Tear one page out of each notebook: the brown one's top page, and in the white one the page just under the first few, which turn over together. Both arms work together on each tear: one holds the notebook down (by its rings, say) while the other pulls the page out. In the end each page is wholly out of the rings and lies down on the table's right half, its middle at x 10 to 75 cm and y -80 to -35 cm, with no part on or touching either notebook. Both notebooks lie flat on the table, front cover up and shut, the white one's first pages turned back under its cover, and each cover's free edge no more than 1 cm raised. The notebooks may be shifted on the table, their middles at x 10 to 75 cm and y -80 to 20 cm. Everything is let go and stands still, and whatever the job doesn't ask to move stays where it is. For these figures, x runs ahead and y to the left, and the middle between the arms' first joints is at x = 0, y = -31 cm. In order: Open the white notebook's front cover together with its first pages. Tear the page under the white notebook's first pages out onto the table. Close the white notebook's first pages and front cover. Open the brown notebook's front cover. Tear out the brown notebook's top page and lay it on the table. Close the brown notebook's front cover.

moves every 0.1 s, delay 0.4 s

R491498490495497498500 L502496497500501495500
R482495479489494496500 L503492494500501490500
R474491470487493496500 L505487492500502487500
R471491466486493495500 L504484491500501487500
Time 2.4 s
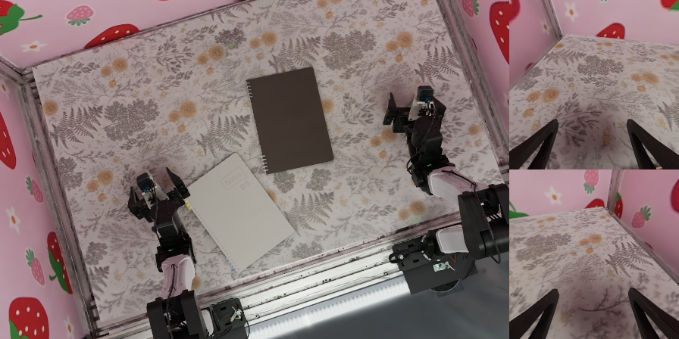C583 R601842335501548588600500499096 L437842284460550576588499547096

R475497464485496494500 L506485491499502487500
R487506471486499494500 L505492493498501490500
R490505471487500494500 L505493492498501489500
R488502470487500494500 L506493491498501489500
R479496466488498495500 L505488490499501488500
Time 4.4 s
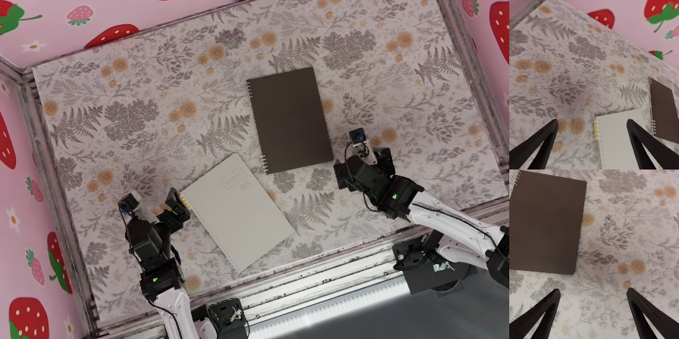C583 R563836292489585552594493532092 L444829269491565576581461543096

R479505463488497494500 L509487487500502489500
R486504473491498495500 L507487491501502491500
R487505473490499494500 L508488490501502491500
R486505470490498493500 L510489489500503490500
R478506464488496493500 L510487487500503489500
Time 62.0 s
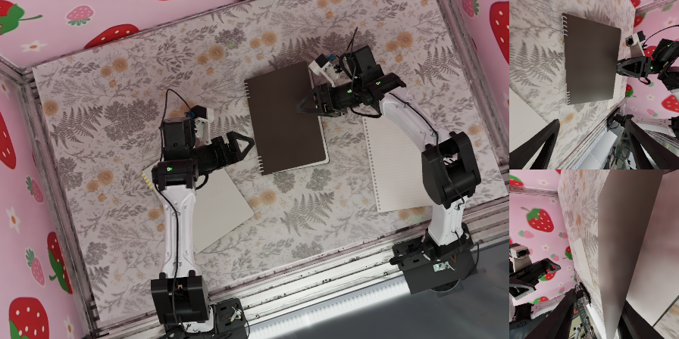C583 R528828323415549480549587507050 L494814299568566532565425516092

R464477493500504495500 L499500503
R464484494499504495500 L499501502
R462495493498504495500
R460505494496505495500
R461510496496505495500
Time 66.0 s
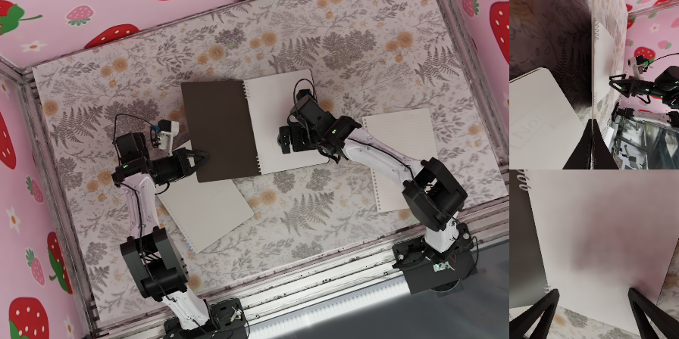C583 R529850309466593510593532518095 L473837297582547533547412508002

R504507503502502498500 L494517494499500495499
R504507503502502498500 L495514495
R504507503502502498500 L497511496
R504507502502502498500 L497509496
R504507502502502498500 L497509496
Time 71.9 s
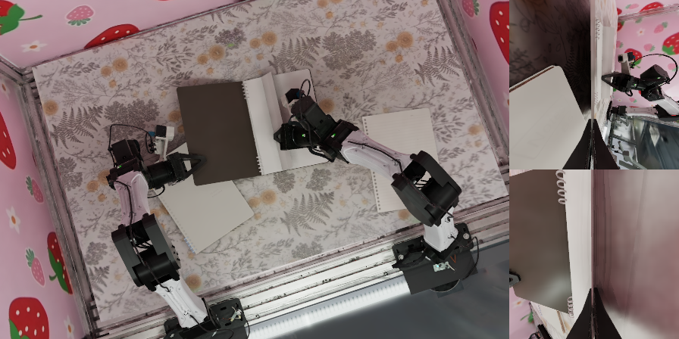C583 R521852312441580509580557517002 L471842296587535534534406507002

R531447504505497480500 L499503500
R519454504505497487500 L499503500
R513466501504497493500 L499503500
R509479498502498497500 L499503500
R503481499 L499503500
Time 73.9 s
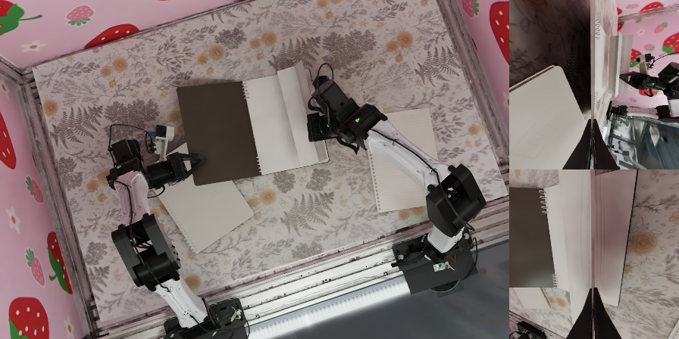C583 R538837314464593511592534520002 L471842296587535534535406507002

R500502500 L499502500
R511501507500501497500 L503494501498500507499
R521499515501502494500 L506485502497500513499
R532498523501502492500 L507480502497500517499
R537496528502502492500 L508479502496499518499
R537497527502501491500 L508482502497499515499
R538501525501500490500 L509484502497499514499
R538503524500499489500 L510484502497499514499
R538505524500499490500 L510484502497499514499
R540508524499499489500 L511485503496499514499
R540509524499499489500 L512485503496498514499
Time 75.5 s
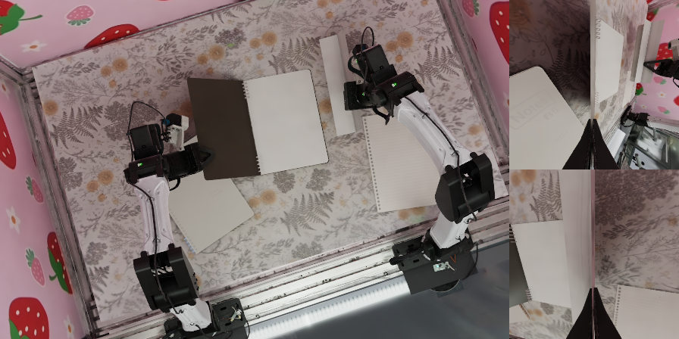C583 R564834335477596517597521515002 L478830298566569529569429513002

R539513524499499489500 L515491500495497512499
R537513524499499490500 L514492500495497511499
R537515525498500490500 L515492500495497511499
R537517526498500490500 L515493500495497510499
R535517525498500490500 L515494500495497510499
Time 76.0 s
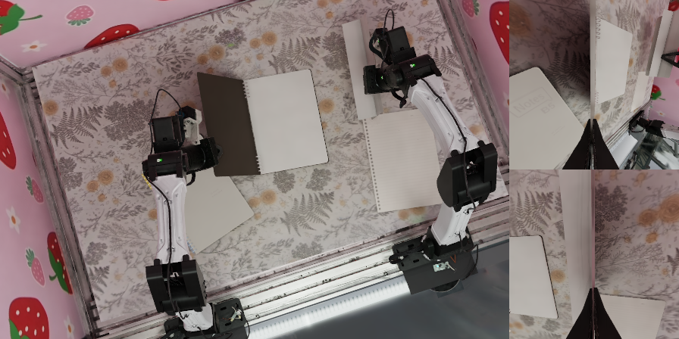C583 R578835345485597519598512513002 L483825299552582526581444515002

R524522514498499492500 L519494501494498511499
R513525505497499493500 L521494502494498513499
R498527499497498495500 L522495502493498513499
R489529497497498496500 L521497502494498512499
R486529495497499497500 L517499500494497508499
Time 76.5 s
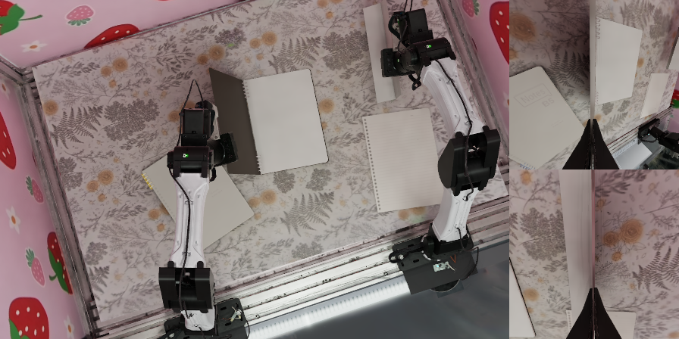C583 R591839356493598521599505511002 L489821300533591523591462517002

R486527496497500497500 L515500500495497506499
R490524496497501497500 L513501499495497504499
R494526496497502497500 L512501499495497503499
R496525496497502496500 L511502499495497502499
R495523497497502496500 L510502499495497501499
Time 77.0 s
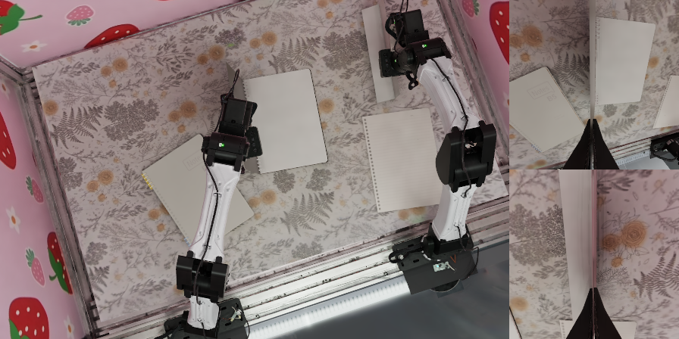C583 R587843356494598521599503514002 L497819302511598519597486517002

R495522497497501497500 L508503498496497498499
R496522497497501497500 L506503496496497496499
R497521496497501497500 L506504495496497493499
R499519496497502497540 L506503496496497493525
R500517496497501497540 L508503496496498492525
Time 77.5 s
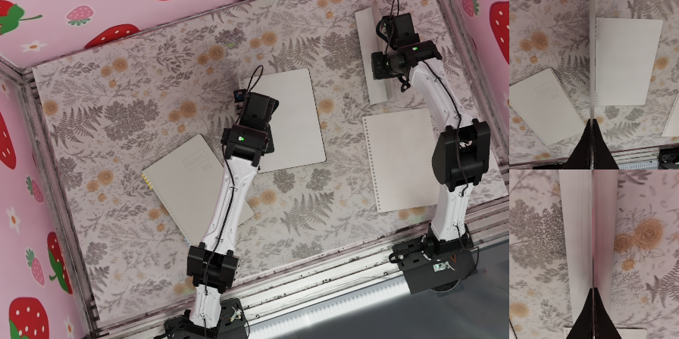C583 R585847356494598521599503514002 L500818303500598518598497518002

R501516496497501497540 L513502495496499489516
R501516496497501497540 L521495494498500484500
R501516496496501497540 L525491495499501483500
R501514496497501497528 L525491495499501483500
R501508497498501498512 L524491495499501485500
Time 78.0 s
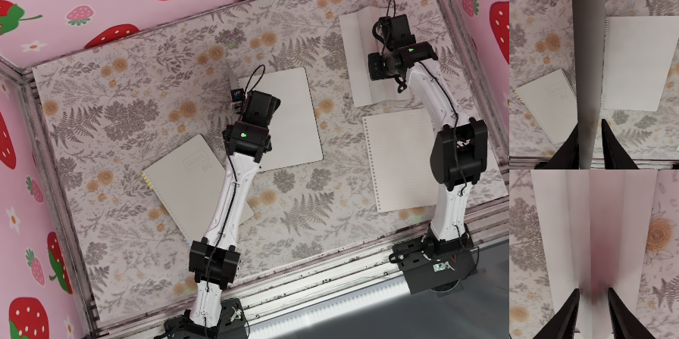C583 R584848356494598521599503514058 L495821304490598515598506521026

R501501499 L521491496500502486500
R501498500 L518491496500502488500
L515491497501502490500
L512494498500501493500
L509498499500501495500
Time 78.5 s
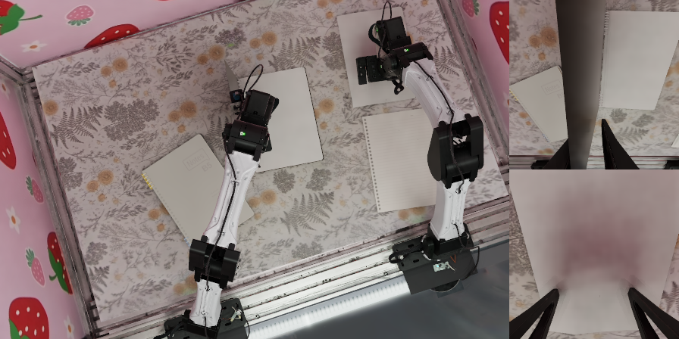C583 R584852355497598518599501513095 L497822303496599514598501522026

L506502500499501497500
L503502500
L501502501
L500502501
L500502501
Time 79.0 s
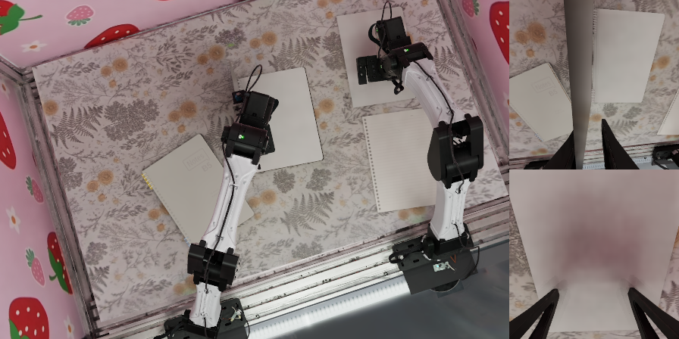C583 R584852355497598518599500512095 L501819302504599514597493521026

L499502501
L500502501
L500502501
L500502501
L500502501
L499502501
L499502501
L500503500
L499503500
L499504500
R501486495 L503503500502501498507
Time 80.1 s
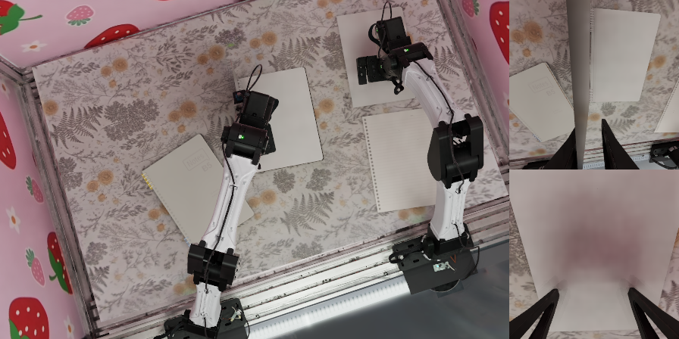C583 R584852355497598518599500512095 L501818302505599515597492521026

R503474489 L506502501504502495507
R491466485499499505500 L508501500504502493506
R477462484498498510500 L509492500505501490500
R469468485496498512500 L509483502507501489500
R460472484495497515496 L507481501507501489500
R457473482494497516500 L506483500505500489500
R455472481494498517500 L505486499504500490500
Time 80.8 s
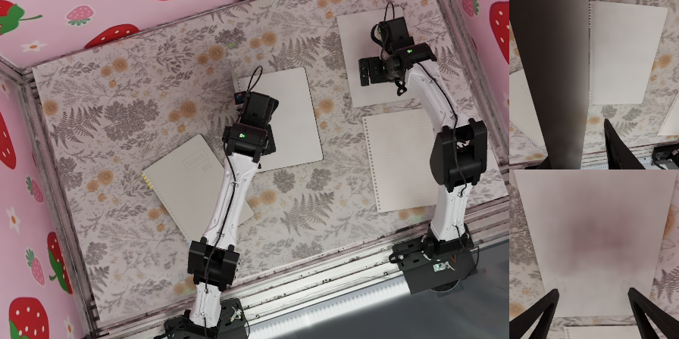C583 R583844351494598517599504513095 L503823303509599515597488520034

R466475487497499513500 L504488499503500492500
R465473488497499513500 L504488498503501492500
R463472487497499514500 L504487498504500491500
R457469485496498517500 L504487498504500490500
R466475488497499514500 L503486497504500491500
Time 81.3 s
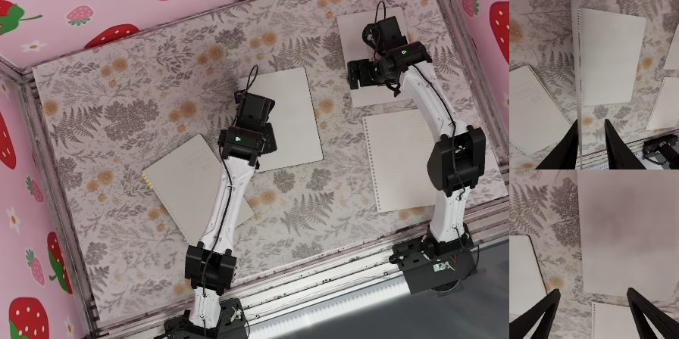C583 R570839346480598509597518515092 L504821304517597518596480520034

R465476486497499514494 L503485499505500491500
R462474486497499515494 L504486499504500490500
R455471484497498517500 L504486499504500490500
R463473488498498514500 L504486499504500491500
R462473488498498515500 L504486498504500491500
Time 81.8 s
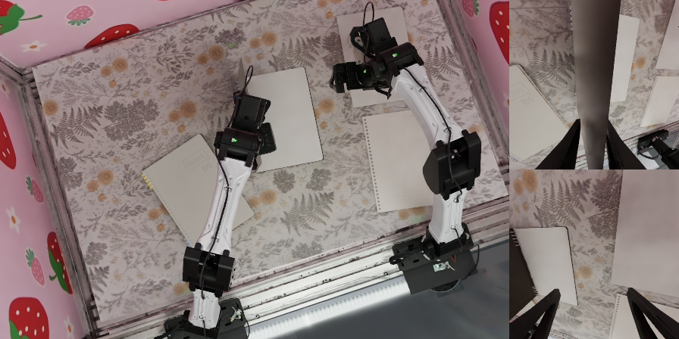C583 R559833341468595504594531515089 L505821304524595519594473520034

R461472488497499516500 L505485498504501490500
R455471486497498517500 L504485498505500490500
R463474490499498515500 L503486498504500491500
R460473490499498516494 L504486498504500491500
R459473490498499517494 L505485499505500490500
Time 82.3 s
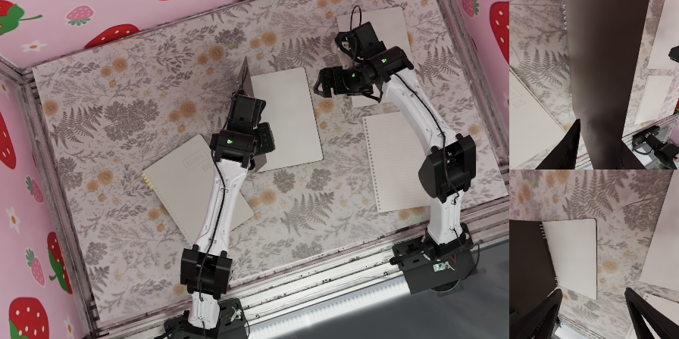C583 R547829335456590498589544514086 L507821304531593520592466519034

R453471488498498519500 L505485498505500489500
R461474491499498516500 L504485498504500491500
R460473491499498516500 L504484500505500491500
R459472491498498517500 L505484500505500490500
R452470489498498519500 L505485499504500489500
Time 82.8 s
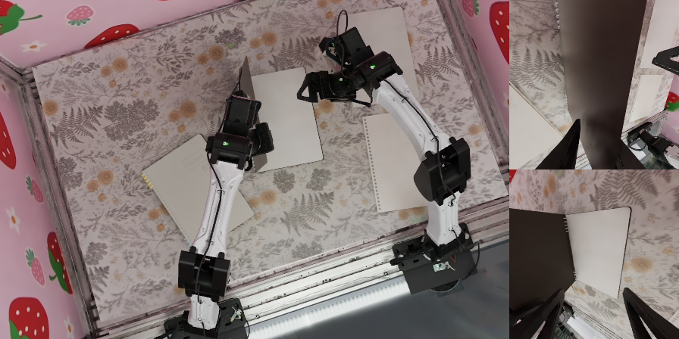C583 R534825330444583492582556512081 L507821304537590521589459519034

R461474492499498516500 L504485498504499491500
R460474491498497517495 L504484499504499490500
R458474492498498517495 L505484498504500490500
R452472490497497519500 L506484499504500488500
R461477492498497516500 L506484499504500490500
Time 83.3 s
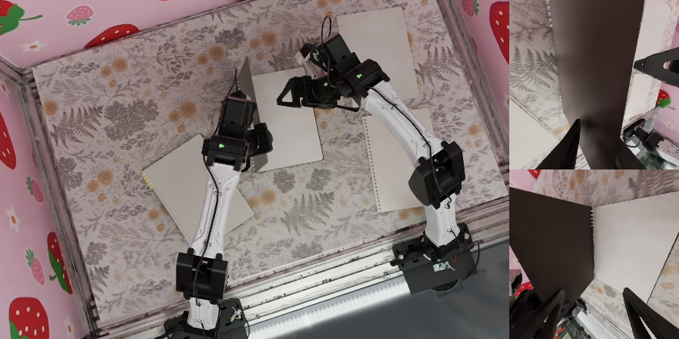C583 R520819324433573487572568510080 L508820305544587523586452518035

R473483496499497512500 L510481499506500483517
R485490503500499508500 L514478500507500477517
R490494504500499506500 L514475500508500472522
R492495505501499505500 L514470503510500470514
R500497506501499505508 L512471503509501476507
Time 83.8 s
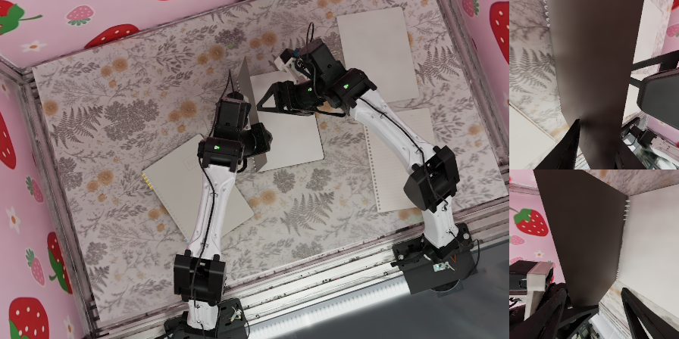C583 R509813320424563484563577509076 L509820305551582524581444518047

R508501507501499504508 L511472502508502483500
R520511507501499503515 L508474502507502489500
R533520507500499501511 L505479499506501493500
R529514505502498501505 L504482497505501494500
R526509504504497503500 L501482496504501495508
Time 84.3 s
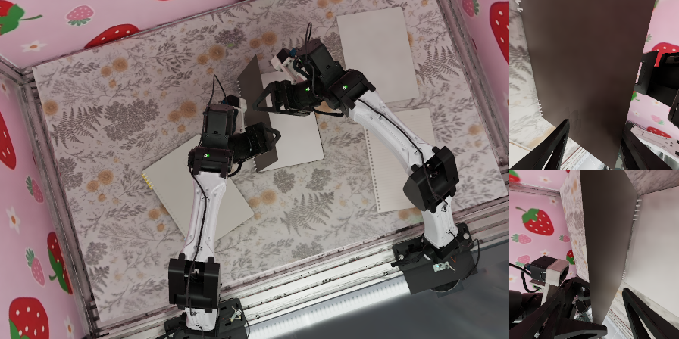C583 R508812321422560484560580509084 L512818305568568528566427518065

R523507502506496505500 L499484497503501496508
R523512499505496505500 L497489499502501497500
R522519500505496503500 L495494499501500499508
R521523503506497501500 L494494498501501499508
R518524503507497500500 L494494497
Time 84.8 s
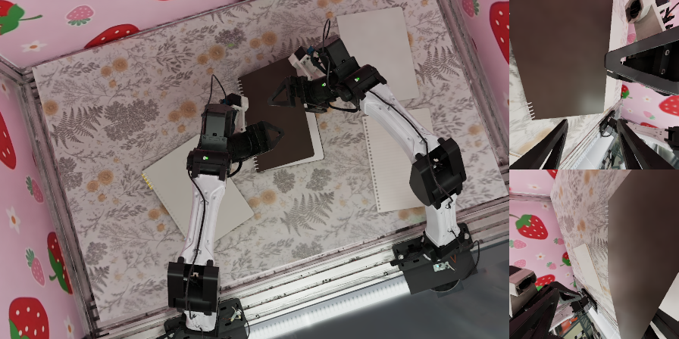C583 R521825324423561483562579504094 L513813305572563530562423514072

R519527502506497499500 L492493496501501500508
R521531503505497497500 L491492496502501500508
R524528504505497495500 L490491496502501500512
R525526504504498494500 L490490495502502500508
R526522502503498493500 L491491495
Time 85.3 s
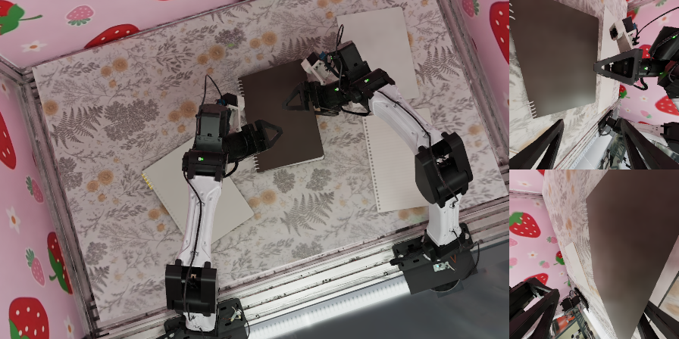C583 R528834325424562483562578506094 L510813305572562530561422515084

R527519500501498493500 L491491495
R525511498501498487500 L494490496
R523505496501498482500 L497490497502502500500
R516501495501498484500 L500490498502502500500
R512496496501498486500 L500490499503502500500
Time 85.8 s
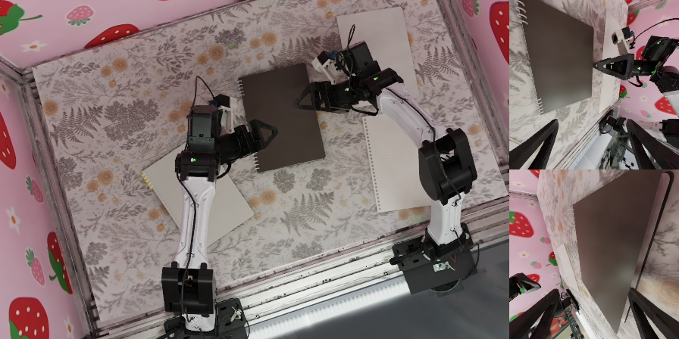C583 R536838328425565487564576511094 L506813304572563530561422516095

R510497492500498488500 L501489499503502500500
R507494492501498489500 L500490499503502500500
R506493493501498490500 L500491500
R506491494501498490500 L500494500
R506489495502498491500 L500498500
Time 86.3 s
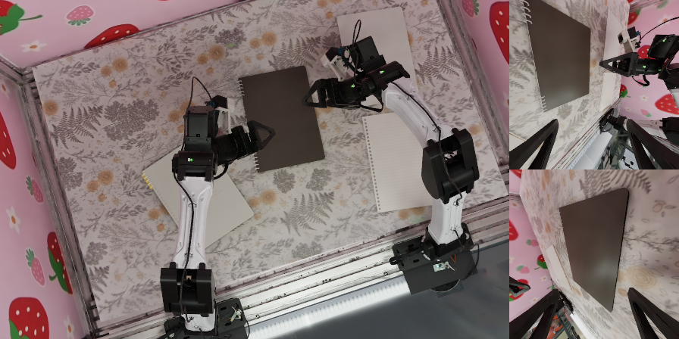C583 R542838329436576488575565511094 L506812304572563530561423515095

R507490494501498491500
R507494493500498492500
R505496493500498494500
R504498493500498496500
R504499493500498496500
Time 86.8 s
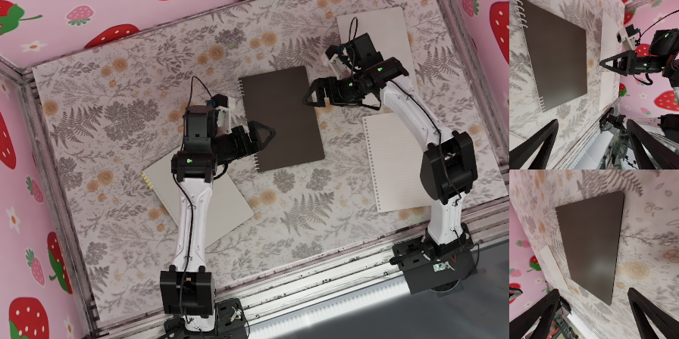C583 R542835329441580489579560512094 L506810304572562530562422512095

R503499494501498497500
R503499494501498497500
R502498495
R502497496
R502497498
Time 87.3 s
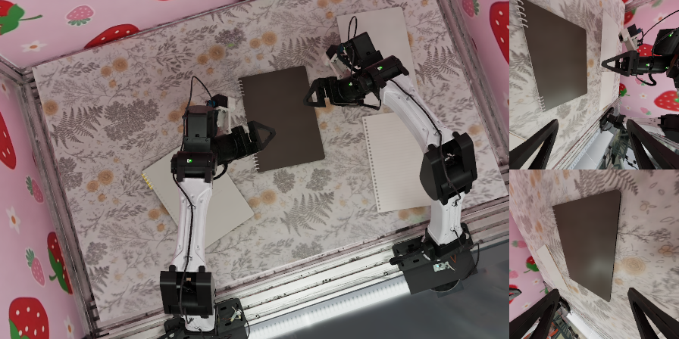C583 R543834329444582488581557512094 L506810304572562530562422513095

R501497499
R501498499
hold
hold
hold
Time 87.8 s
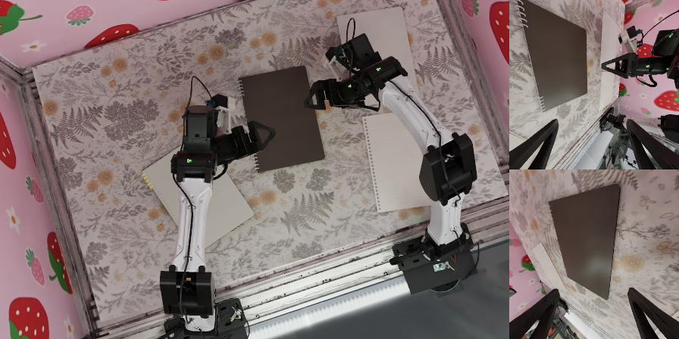C583 R543834328446583488582555514094 L506810304572562530562422513095

hold
hold
hold
hold
hold
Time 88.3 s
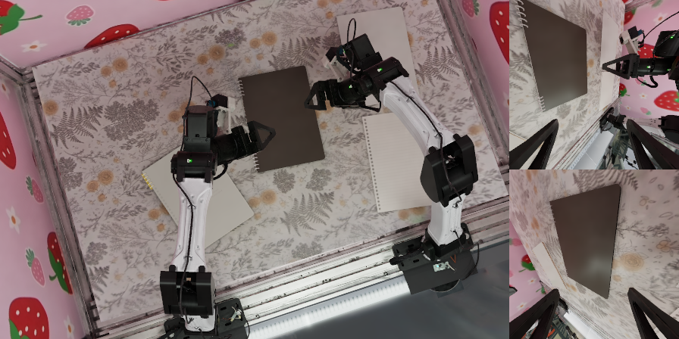C583 R544834328446583488582555514094 L506810304572562530562422513095

hold
hold
hold
hold
hold
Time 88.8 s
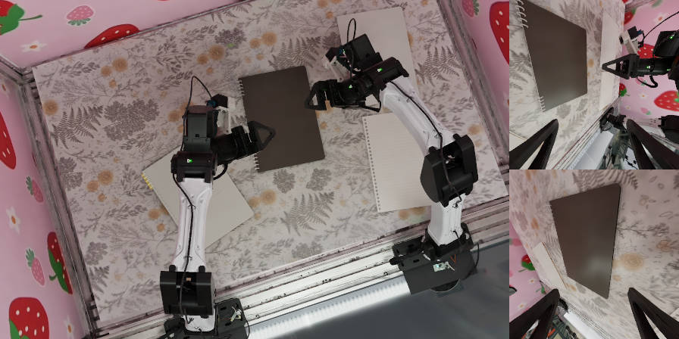C583 R544834328446583488582555514094 L506810304572562530562422513095

hold
hold
hold
hold
hold
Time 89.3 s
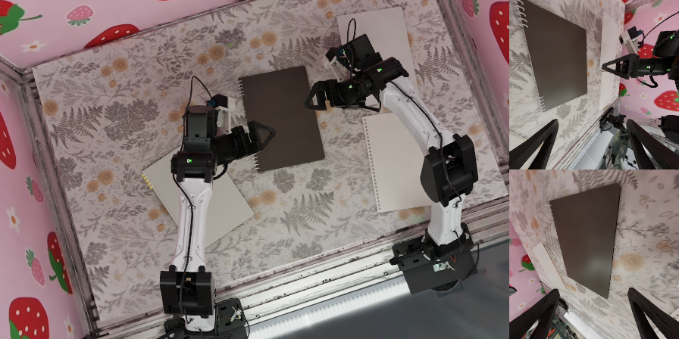C583 R544834328446583488582555514094 L506810304572562530562422513095

done
